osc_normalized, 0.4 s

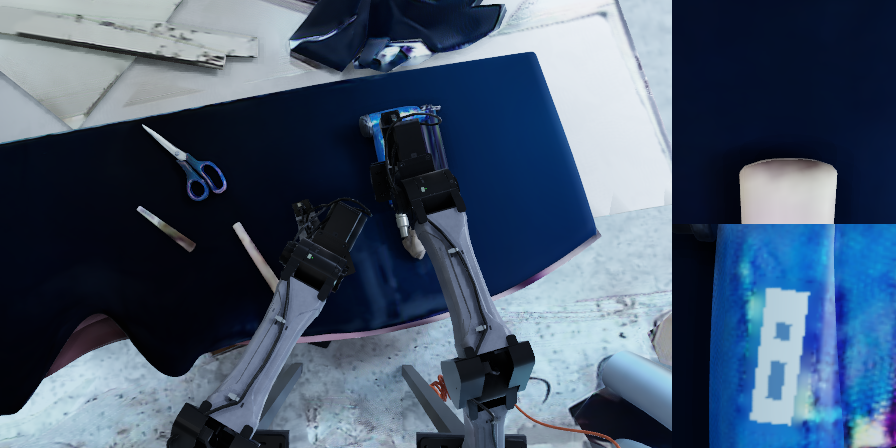R 538 -77 117, 40 9 -91, 23 -97 0, 43. L 366 57 102, 11 4 -99, 34 -94 0, 27. Camera 304 3 931, 16 4 -99, 1 -100 -3

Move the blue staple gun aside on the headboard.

[-0.001, -0.022, 0.001, -0.010, 0.005, -0.010, -0.49, 0.002, 0.008, 0.001, 0.005, -0.005, -0.005, -0.07]
